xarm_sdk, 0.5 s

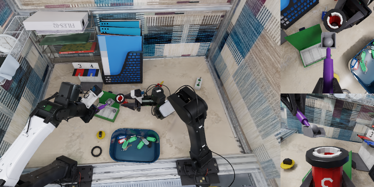R 316 44 141, 2 100 5, 98 -3 18, 40. L 231 162 217, 42 -43 -80, -72 -69 -1, 16. Camera -148 -19 889, 56 -3 -83, -6 -100 0
right.set_servo_cartesian([316.0, 44.3, 140.8, 75.6, -79.5, -167.3])
right.set_gripper_position(365)
left.set_servo_cartesian([231.1, 162.2, 216.9, -179.6, -37.1, -46.5])
left.set_gripper_position(144)

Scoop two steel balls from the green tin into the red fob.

right.set_servo_cartesian([316.1, 44.3, 140.6, 75.5, -79.5, -167.1])
right.set_gripper_position(0)
left.set_servo_cartesian([239.6, 141.9, 222.5, -179.6, -36.3, -50.9])
left.set_gripper_position(0)
